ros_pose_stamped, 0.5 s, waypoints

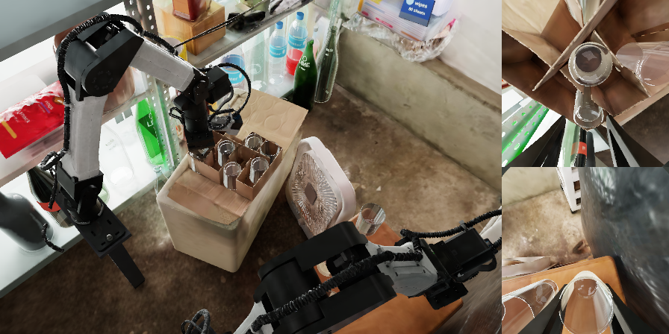R 423 -395 166, 50 -19 -85, -36 -93 -1, 50. L 325 236 87, 0 0 -100, -50 -87 0, 57. Camera -32 -327 960, 39 40 -83, 72 -69 0
right_pose: {position: {x: 0.4232, y: -0.3951, z: 0.1657}, orientation: {x: 0.944, y: -0.177, z: 0.274, w: 0.048}}
right_gripper: {position: 0.0495}
left_pose: {position: {x: 0.3253, y: 0.2359, z: 0.0866}, orientation: {x: 0.966, y: -0.259, z: 0.002, w: 0.001}}
left_gripper: {position: 0.0566}

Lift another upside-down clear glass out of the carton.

right_gripper: {position: 0.0061}
left_pose: {position: {x: 0.3202, y: 0.2352, z: 0.0699}, orientation: {x: 0.966, y: -0.260, z: -0.006, w: 0.004}}
left_gripper: {position: 0.0565}
